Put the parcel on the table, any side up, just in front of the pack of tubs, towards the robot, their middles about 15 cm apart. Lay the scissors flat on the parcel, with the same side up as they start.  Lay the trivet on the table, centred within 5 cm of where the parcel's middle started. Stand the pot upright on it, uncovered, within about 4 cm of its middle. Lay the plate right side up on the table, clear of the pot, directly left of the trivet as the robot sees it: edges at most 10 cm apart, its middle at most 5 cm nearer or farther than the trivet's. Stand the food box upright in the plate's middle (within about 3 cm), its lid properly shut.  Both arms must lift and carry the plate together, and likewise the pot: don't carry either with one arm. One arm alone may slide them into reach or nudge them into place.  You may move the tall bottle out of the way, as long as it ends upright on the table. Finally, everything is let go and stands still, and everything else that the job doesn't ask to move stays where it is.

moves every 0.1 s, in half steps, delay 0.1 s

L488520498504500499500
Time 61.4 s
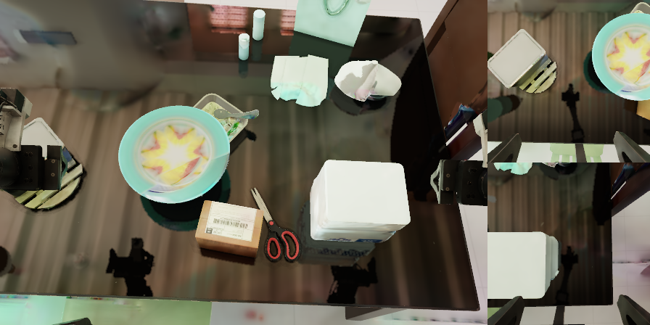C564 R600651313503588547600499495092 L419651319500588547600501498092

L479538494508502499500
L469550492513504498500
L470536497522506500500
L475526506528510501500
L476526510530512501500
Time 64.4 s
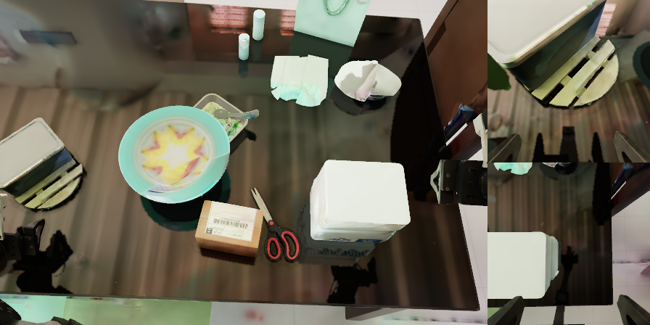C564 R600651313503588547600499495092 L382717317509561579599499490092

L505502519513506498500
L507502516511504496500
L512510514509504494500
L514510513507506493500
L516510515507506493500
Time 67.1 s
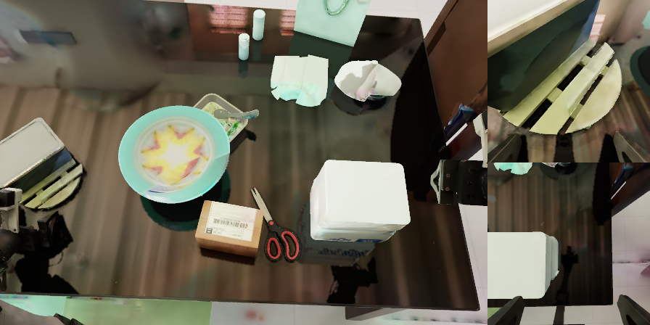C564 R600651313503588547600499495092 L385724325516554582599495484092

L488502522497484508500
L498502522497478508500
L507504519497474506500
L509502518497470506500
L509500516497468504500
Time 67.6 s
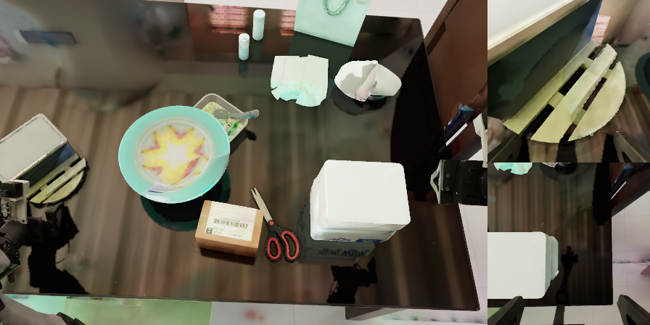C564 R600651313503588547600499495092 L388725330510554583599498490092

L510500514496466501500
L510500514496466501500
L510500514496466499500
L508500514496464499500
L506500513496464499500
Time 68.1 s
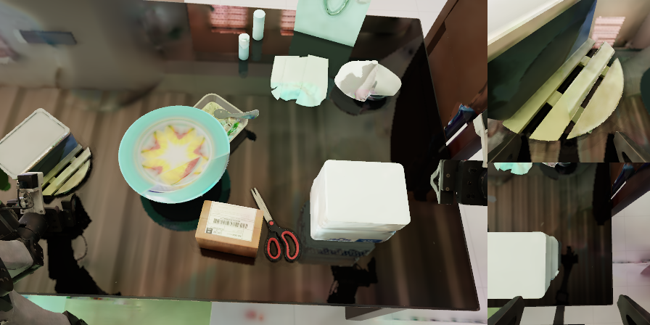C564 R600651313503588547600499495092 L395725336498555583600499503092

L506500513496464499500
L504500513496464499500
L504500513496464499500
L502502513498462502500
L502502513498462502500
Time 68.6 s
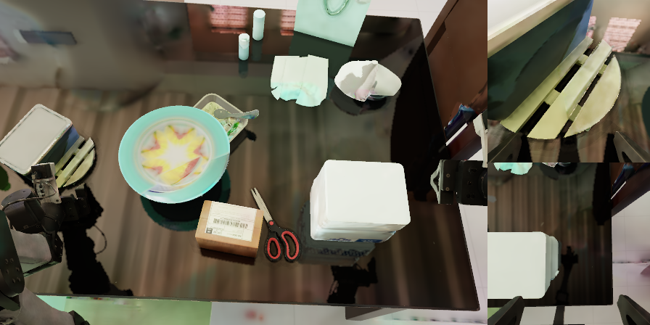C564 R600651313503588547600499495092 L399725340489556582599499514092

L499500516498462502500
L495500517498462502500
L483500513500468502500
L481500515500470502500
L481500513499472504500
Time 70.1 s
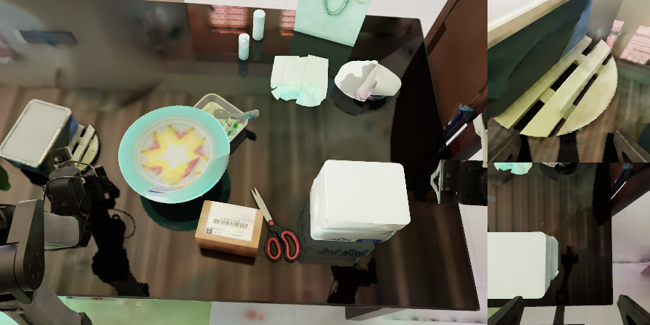C564 R600651313503588547600499495092 L406725348471557577593498537092

L480502496497488506500
L482502497497488506500
L482502497497490506500
L485502495499490504500
L487502496499494504500
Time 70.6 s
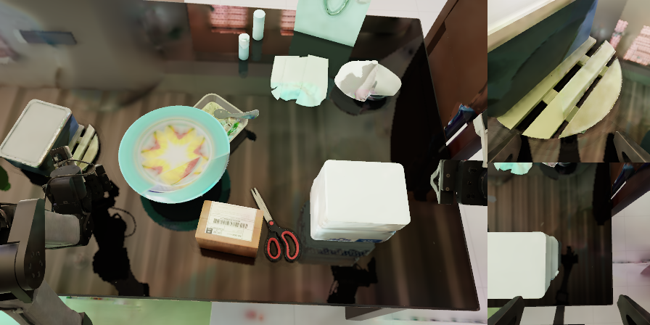C564 R600651313503588547600499495092 L405725349467557575592499540092

L491500496
L494500497
hold
hold
hold
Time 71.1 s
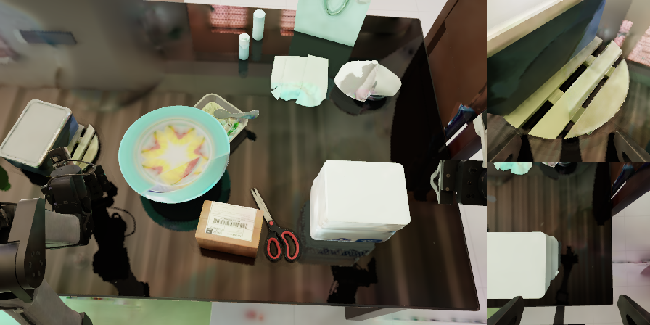C564 R600651313503588547600499495092 L404725348466557575591500542092

R478504498502492498500 L506488489
R454508496505482497500 L512478478
R436510493507476495500 L510468467500500498500
R430502491513474494500 L506460458
R434496494518474493500 L490454464510496488500
R436496496518476493500 L477452469518492477500
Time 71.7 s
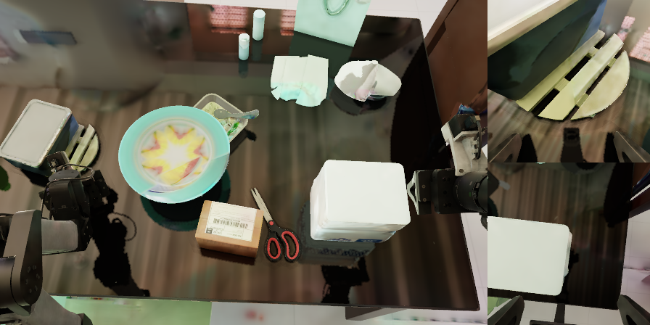C564 R587655311496588547599499512092 L404722343465559573591501542092

R437498501518478493500 L463456471524490466500
R438500503516478493500 L458456472529492461500
R438500503517478495500 L462454475532496457500
R438498503517480495500 L467450480534498455500
R439496501517480495500 L468444484538500456500
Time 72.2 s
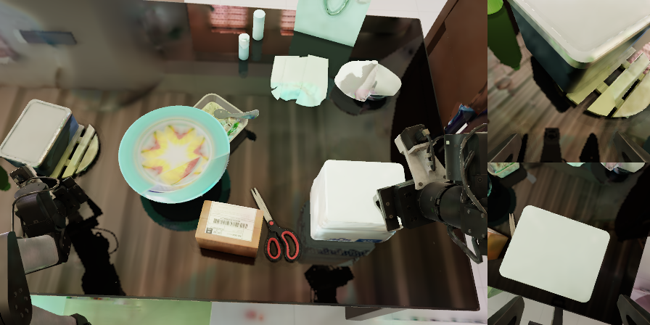C564 R573658309489586549595494532092 L391719334466558574581478554092

R438494503519480495500 L470444484538500456500
R438496503519480495500 L475446483538500456500
R438500503519478495500 L476444486538502456500
R438498503519478497500 L479444490540502456500
R438498505519478497500 L480442496540500456500
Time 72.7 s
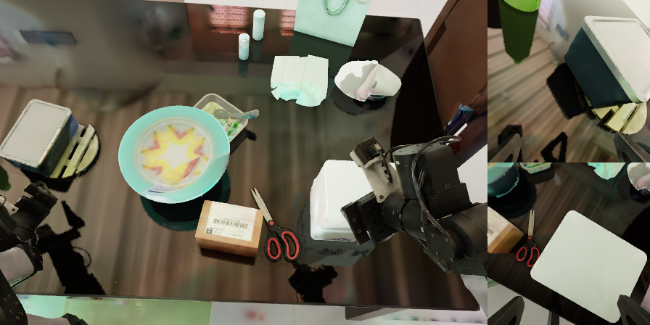C564 R558661307482585550586489550092 L381716328472554579564450557092

R436498505521476498500 L483442505542500457500
R436500507521474498500 L481440513542500459500
R436502507519474497500 L477438524544500459500
R435502509521472498500 L472438533544498461500
R433506510517472495500 L478440545544498461500
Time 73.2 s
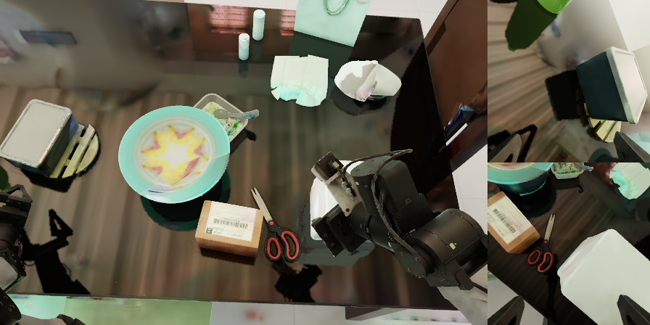C564 R545664306474582551575484564092 L375714326478548585539425553092

R433514510514472492500 L482444554543496463500
R431518512510474488500 L490448565545496463500
R431522510509476485500 L495450572545494465500
R433524510507478483500 L502450580545494465500
R435520511507478483500 L505444586545494465500
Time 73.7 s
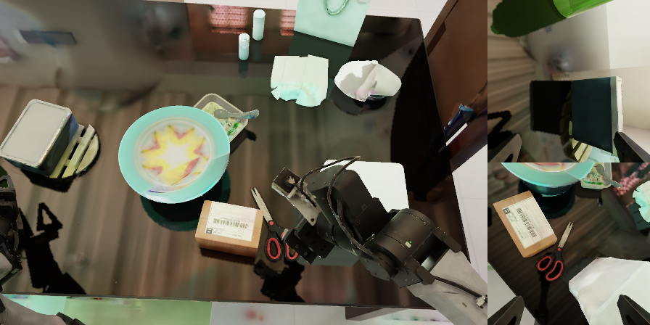C564 R532671304471584546560479577092 L373715335481540590511410542092

R435516513507478485500 L499446575542492471500
R434510515508476487500 L493450562537492474500
R434512515508476487500 L478456541531494487500
R435516513507474485500 L467460527525496496500
R435520511507474485500 L472462517520500504500
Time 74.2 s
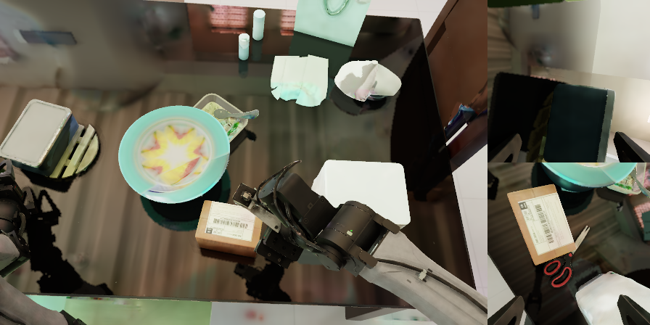C564 R520679303475589539544475586092 L372715344483531593491405530092

R435522511505472485500 L483462513515502507500
R455508512508480489500 L488462508513502508500
R457506513508482491500 L490464508513504508500
R461504511508484491500 L490462508513504508500
R457508511506482491500 L490462508513504508500
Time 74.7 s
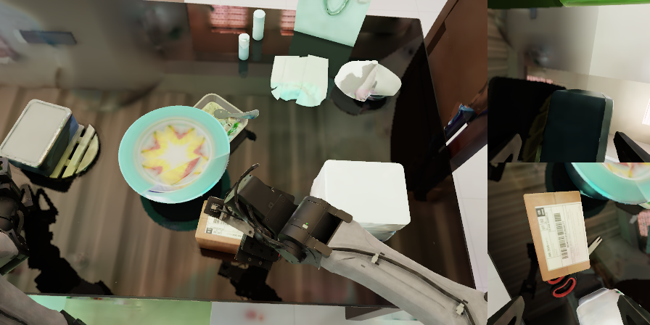C564 R512684303479591534530473591092 L371714345482530594490405529092

R466506508505486493500 L494466509513504508500
R474504508505488493500 L501474506509504506500
R476500508505490495500 L505482505506504503500
R474498510505490495500 L504490503
R476502508503490494500 L504494503
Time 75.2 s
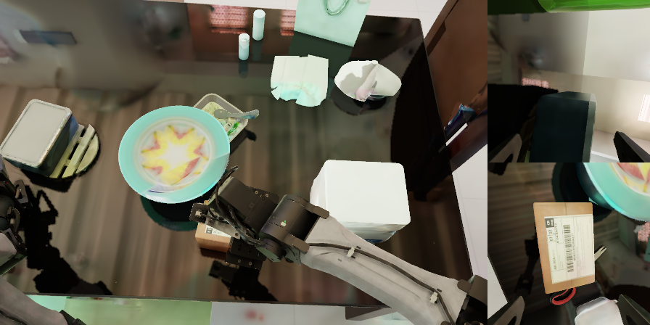C564 R507688304480592532523472593092 L370711346482525595493403525092

R479504506503490492500 L502494500
R479504504503490492500 L500494500
R481504503503490492500 L500496500
R487500502503492494500 L500496500
R493496503503494494500 L500496500
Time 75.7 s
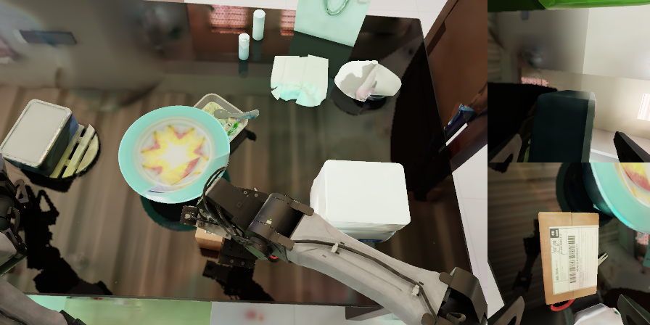C564 R504689304481593531518472594092 L370711346482525595493403524092

R497494504503496496500 L500496500
R497494504 L500496500
R497496504 L500496500
R499496504 L500496500
hold
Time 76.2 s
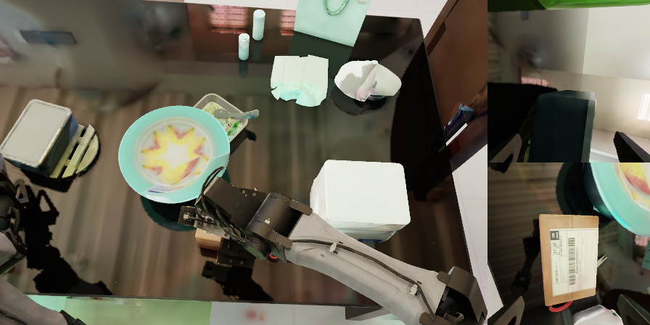C564 R503689304480593532517471594092 L370711346482525595493403524092

R504502499
R503502496
hold
hold
hold
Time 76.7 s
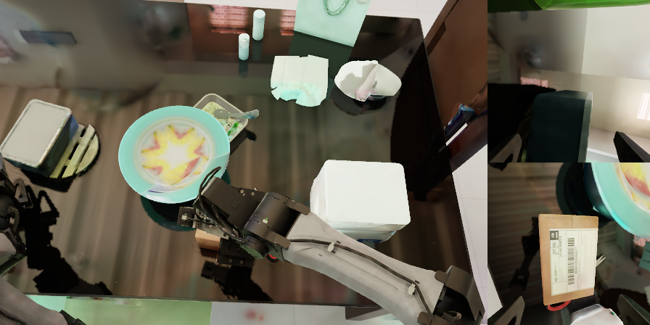C564 R503689304482593532516471594092 L370710346482525595494403524092

hold
R495516505 L498510502500502500500
R490530508 L495518505
R486546512 L493524507500506500500
R481554515 L490534508500506500500
R483556515 L492542509498506500500
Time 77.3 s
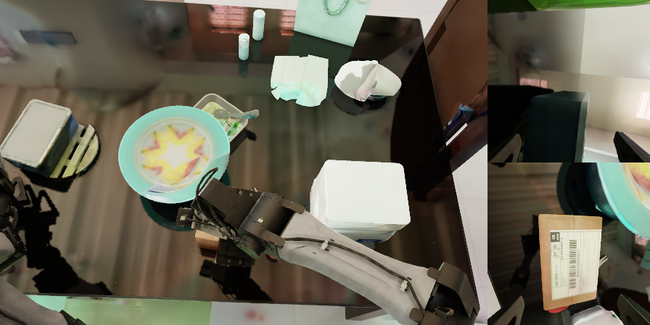C564 R502693305483594531515471595092 L369709347483523596495403522092

R485554516 L496544509496506499500
R489546516503502505500 L498532512496506499500
R493542517503502507500 L498526514
R494532521501502506500 L499528518
R498528524499502506500 L503536519494504497500
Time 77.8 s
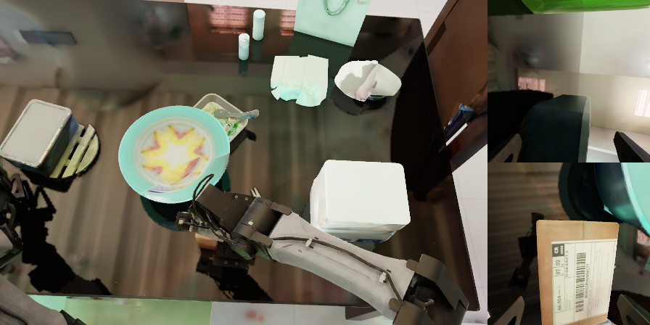C564 R501700306484594531515471595092 L367709349484521596496402521092

R498526524491502506500 L504542523492504497500
R497526518484502509500 L504546523491502494500
R494524511478500510500 L507546528491502494500
R487518506475498514500 L507548528489502494500
R486510499479498513500 L505552517489500492500
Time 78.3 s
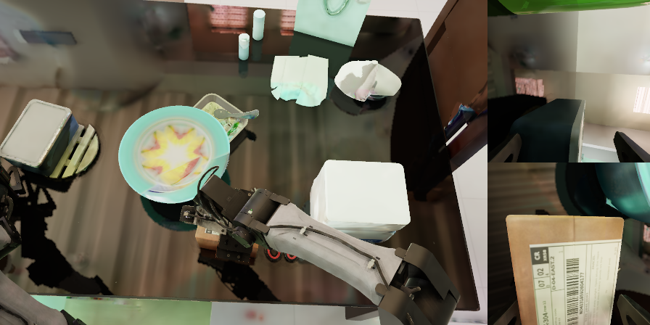C564 R502705310484596525517478596092 L366708354485519597498402519092

R489512494477498512500 L503552515489498492500
R491514494478498510500 L503554515489498492500
R493516495478500510500 L503552517489498492500
R495518493476500510500 L504552513489498492500
R497520491474500510500 L503552507489498492500
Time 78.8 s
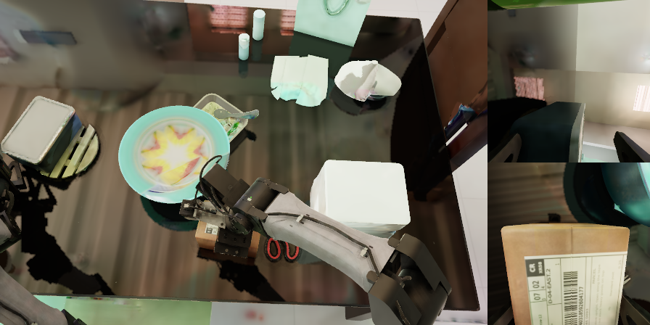C564 R501707310481597516517487598092 L366708357486519597498402519092

R497518491474498510500 L504552503489498492500
R497514491480498509500 L504552503489498492500
R498508489485498505500 L504552503489498492500
R498504489489500506500 L504552503489498492500
R498502489489500504500 L504544501489498494500
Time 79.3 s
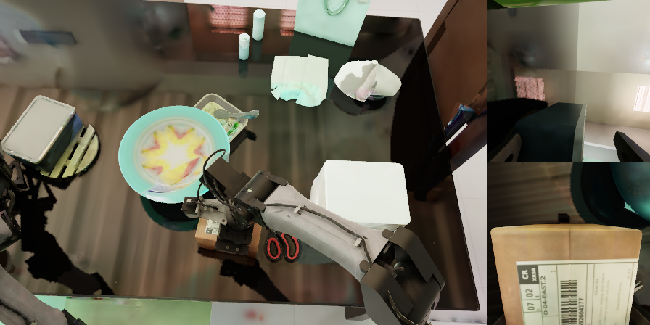C564 R501709310479597510518494598092 L366711357486521597497402521092

R497504491491500504500 L502528498492498497500
R497504491491500504500 L498508500
R499504494491500504500 L498508500
R501502494493500503500 L500508498
R501502496 L500506498
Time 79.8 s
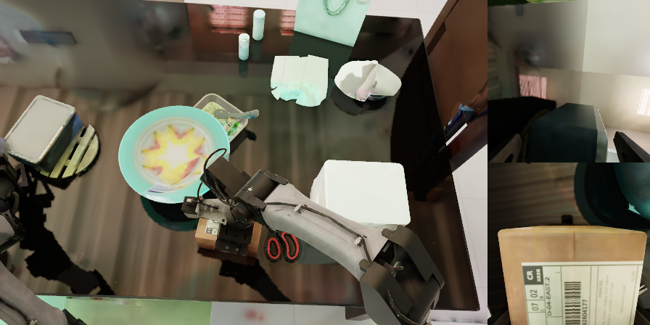C564 R501709309477597506518498598092 L366714358486524596495403523092

L500506498
L500506498
L500506498
L500506498
L500506498
L500506498
L500506498
L500508498
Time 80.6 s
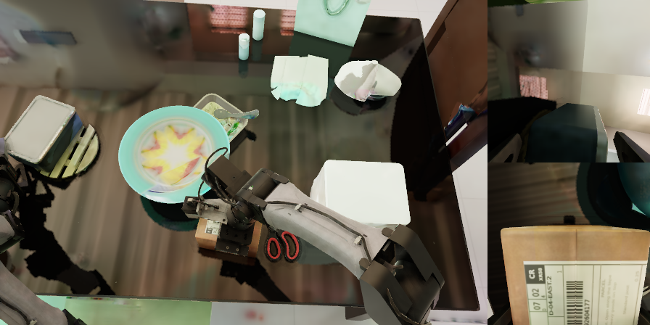C564 R501710309477597505517499598092 L366714358486524596496403523092

L502510498496500497500
L500510500
L502512500494502497500
L501512504494502497500
L505510507
L506510509
L508510510496504497500
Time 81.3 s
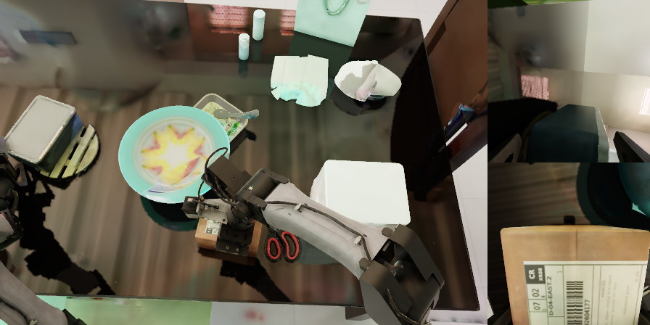C564 R501710309477597505517499598092 L366714358486525596496403525091

L508508512
L510508512499504496500
L510508512499504496500
L512508514499504496500
L510508510499504496500
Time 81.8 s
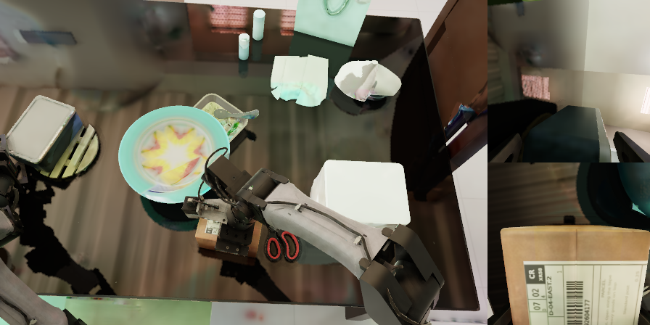C564 R501710309477597505517499598092 L366714361487525596498403525091

L511508506499504494500
L510508502497504493500
L510508502497502493500
L510508502497502493500
L510508502499502494500
L510508502499502494500
L510508502499502494500
L508508501499502496500
L506508501
L506508499
L504508499
L504508499
L504506499
L504506499
L504508499
L504506499
L504506499
L504508499
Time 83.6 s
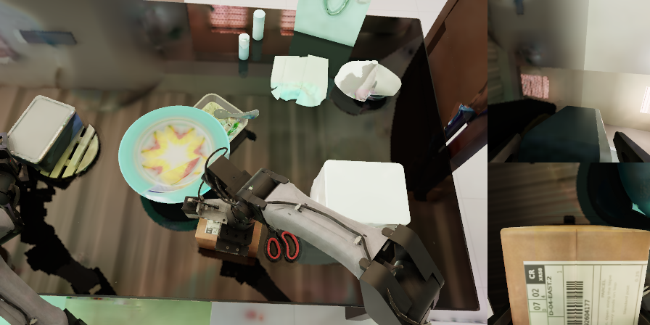C564 R501710309477597505517499598092 L366714361487525596497403525091

R500500500500500500476 L504508499498502498460
R500500500500500500476 L504508499498502498460
R498500498500500500485 L500496498500502502460
R498500498500500500489 L499498496498502502460
R500500498500500500489 L499500496498502502460
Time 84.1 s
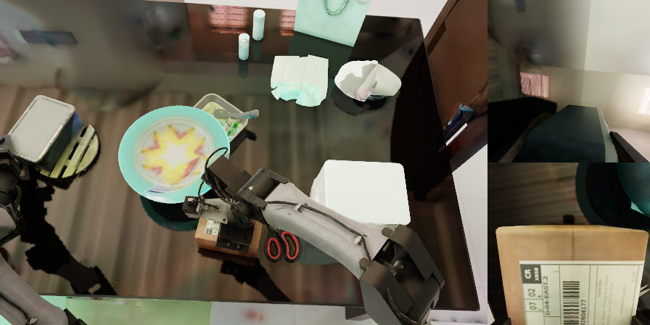C564 R501710309477597506518499598080 L367715362488525596495403525081

R502500500500500500489 L498498498
R504488499 L498488498506502503490
R507474495 L498478498513502504490
R511460494 L500470498521500506490
R514448492 L498462498528500505490
R511438494 L499452496533500506490
R509428497505500507490 L498446498536500504490
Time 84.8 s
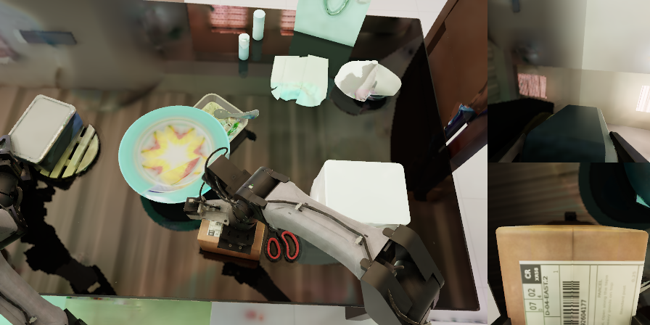C564 R503708307481598502517501598080 L367714362488520597497402520080

R504432503506500509490 L503440494532496504490
R501436504508500510490 L506434489526492503490
R499440506508500512490 L509428485522490502490
R497442508510500512490 L506424487520486504490
R494444509510500512490 L504420491518486503490
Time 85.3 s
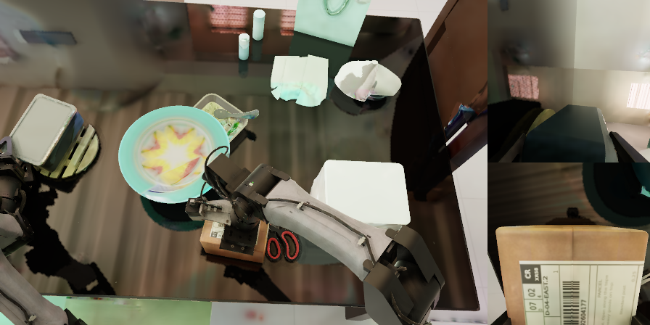C564 R504707306483598501517502598080 L371713359487516598496401515080

R494444511510500514490 L495420495519486506490
R494448511510500512490 L491414496521486508490
R495464507508500510490 L491408496521486508490
R496486501 L491404494521486510490
R498504498 L491398496523486510490
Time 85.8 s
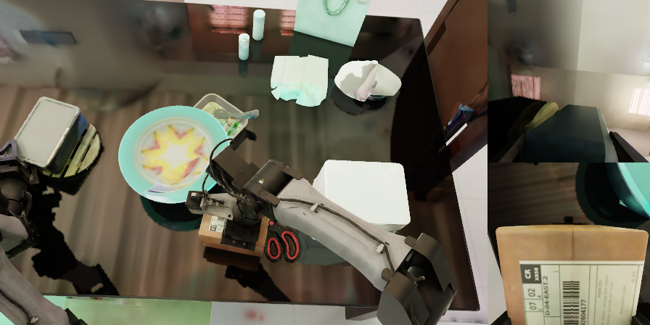C564 R504699308477597506518498598080 L373714358485520597492402519080

R498510498 L488394500526486513490
R498510498 L483392503528488515490
R498510498 L481392505530488516490
R501510496 L481390507532490516490
R501510496 L481390507532490516490
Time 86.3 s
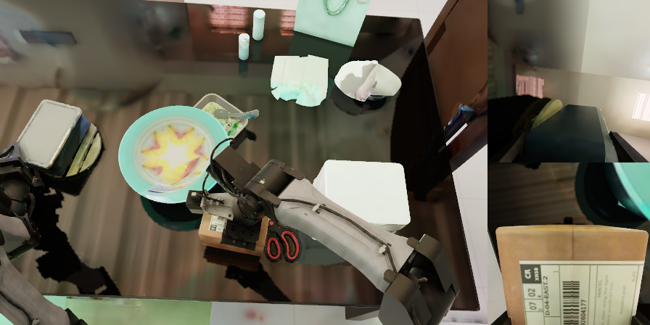C564 R504699308477597506518498598080 L374715357483523596490403521080

R500510498 L481390507532492516490
R500510498 L480392509531492518490
R500508498 L484402509529494518490
R500508498 L488422508525496517490
R500506500 L493442507520498514490
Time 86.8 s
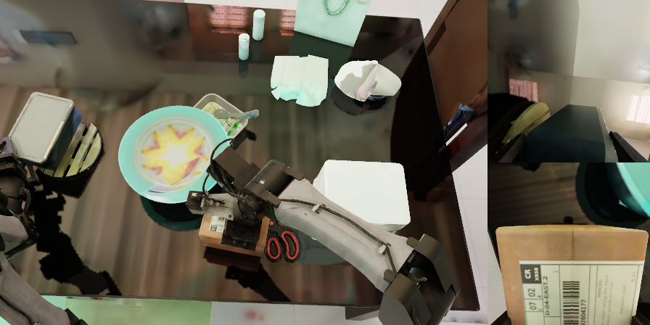C564 R504699308477597505518499598080 L372706357479516596492401515080

R498504502 L495456505516500513490
R498504502 L497464504512502510490
R498504502 L499470504511502508490
R498504502 L499478504507502505490
R498504502 L500486502505502505490
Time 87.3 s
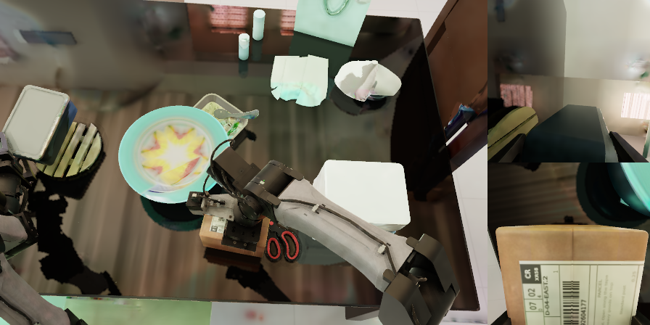C564 R504699307477597505518499598080 L372702358478509597496400509080

R498504502 L500494502
R498504502
R498504502
hold
L498504502
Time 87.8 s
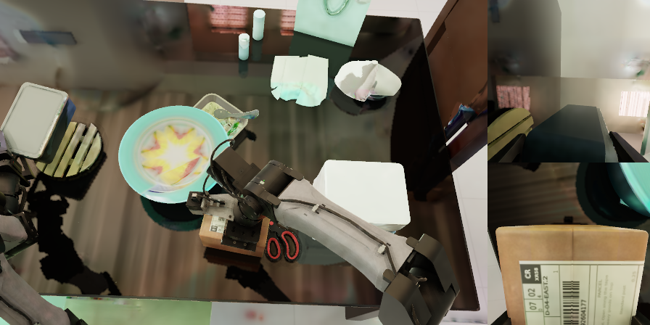C564 R504699308477597506518499598080 L371701358478507597497400507080

L500504502
L500504502
L502506500
L502506500
L502506500
R513494482500502498490 L519494497494504499490
R528488467503502494490 L537482497492508501490
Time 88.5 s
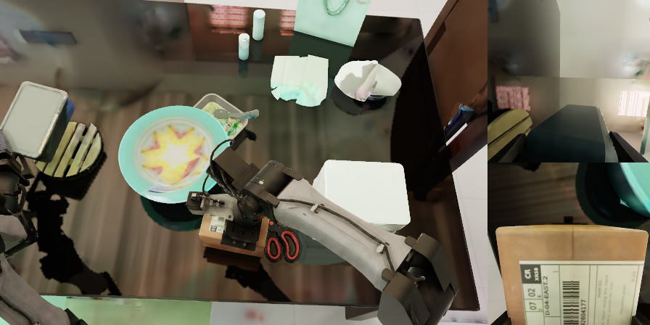C564 R504700308478597505518499598080 L371700358478507597498400507080

R541478453505504493490 L554470494489510502490
R544454449511506496490 L569468490487514502490
R543434451516508499490 L574484487482514499490
R547434454516510499490 L570500484478514496490
R555448453513510494490 L568508482474514495490
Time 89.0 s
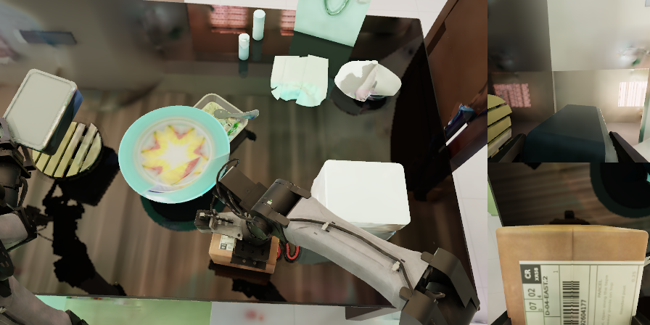C564 R510699297481598506517497598080 L381687358484505599504400506080

R561458452512510490490 L568512482474514495490
R569464454512512488490 L572512483474514497490
R576468453512512488490 L575514481474514497490
R581470458510510490490 L575520481472512497490
R582474462510508490490 L571524478472512497490
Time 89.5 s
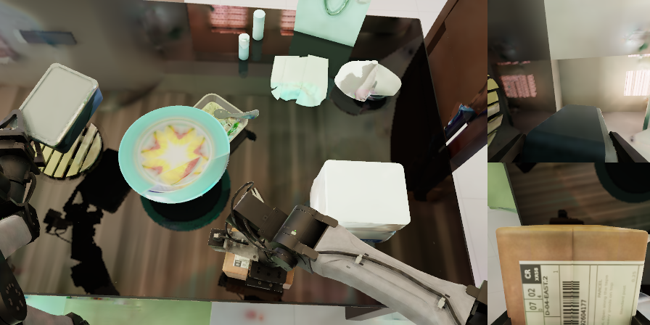C564 R519696288484598511519492598080 L394678357494510599507401511080

R583480466505504493490 L569530480472510497490
R585486469503498496490 L567532480472510497490
R587490471500494500490 L569534480472508497490
R586492475497490504490 L565532479472508499490
R582498476495488505490 L563532479473506501490
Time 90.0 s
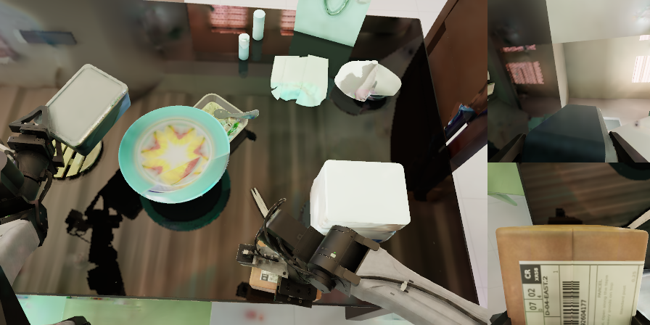C564 R533696283485598512519491598080 L410675356505517598510402517080

R578502473493484505490 L560530480473506501490
R574504471491482504490 L560528482475504504490
R572506470491482506490 L560524482477504504490
R571506468491480506490 L558518484479504504490
R571508466491480506490 L557512488481504505490
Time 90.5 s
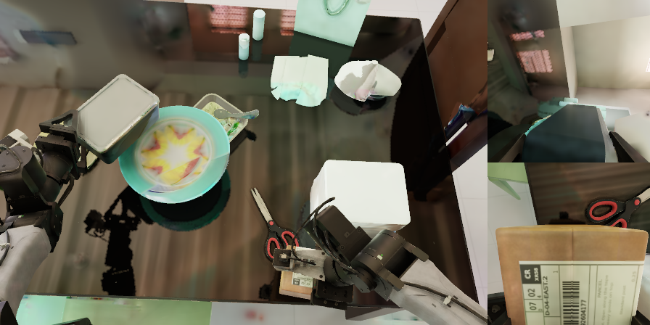C564 R549699281480598508515495599080 L426676353514528595514404526080

R567510465490476508490 L557508490483504505490
R565514467488476508490 L557506490483504505490
R549520474491478506490 L557506488484504507490
R532526481493480505490 L555506488484504507490
R514528490495484505490 L555506488484504507490
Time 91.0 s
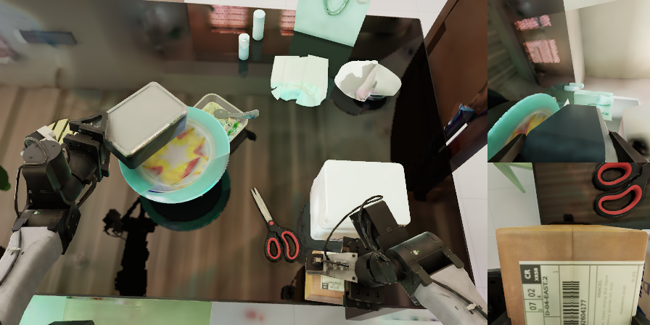C564 R561704280479598501508500600080 L440675351522534591519407531080

R504526501497488506490 L547506490484502507490
R499518506499492506490 L532506492487500506490
R495514505501494506490 L522510492489496504490
R494510501501496506490 L518516491491494504490
R495508495499498506490 L518516491491494503490
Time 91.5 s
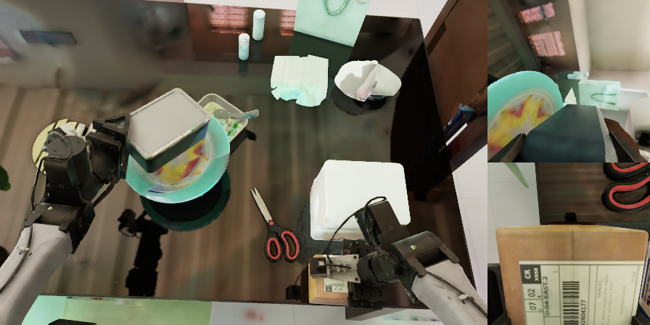C564 R561709281478598501504500600080 L449675350525539589523409533080

R495506493497500506490 L509514494494494501490
R495500493497500506490 L503516494494492501490
R497500491 L501518494494492501490
R497500491 L505522493494492501490
R497500491 L508524491494492499490
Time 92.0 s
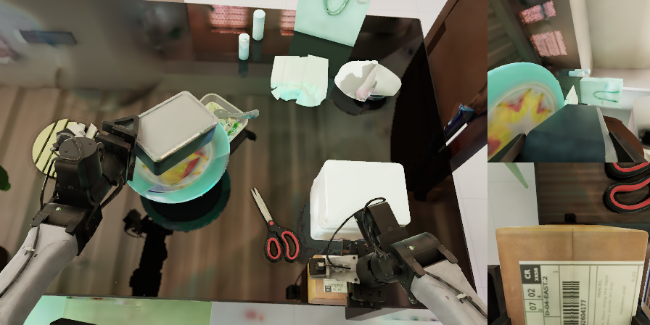C564 R561709281477597501504500600080 L452676350525539589524409533080

R496498491 L506528491494492499490
R496498491 L501528492494492499490
R497498493 L495526493494492499490
R497498495 L491524494494492499490
R497498495 L491524496494494499490
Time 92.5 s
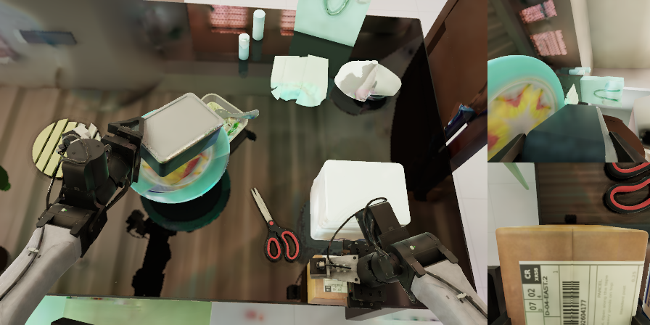C564 R561709281477597501504500600080 L454676349524539589524409534080

R497498495 L493524495494494499490
R497498495 L493524495494494501490
R497498495 L492522497496494501490
R497498495 L494514497
R499498496 L498508500
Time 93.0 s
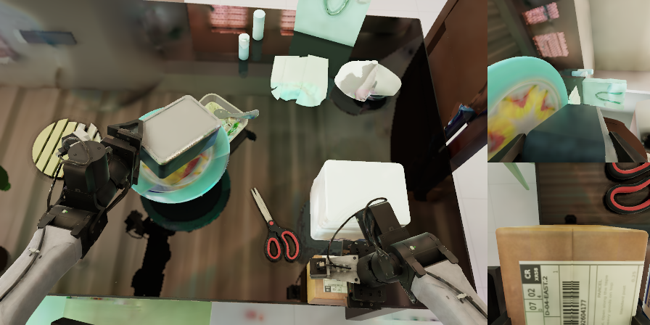C564 R561709281476597500504501600080 L453679348522541588523410536079

hold
hold
hold
hold
hold
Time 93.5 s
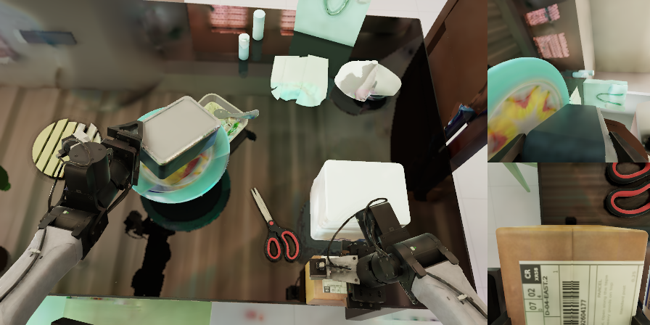C564 R560709281474597500504501600080 L453679349522541589523410536079

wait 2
R504502499498500498514
R504502499498500498513
R504502499501500496510
R506502501
R506502503
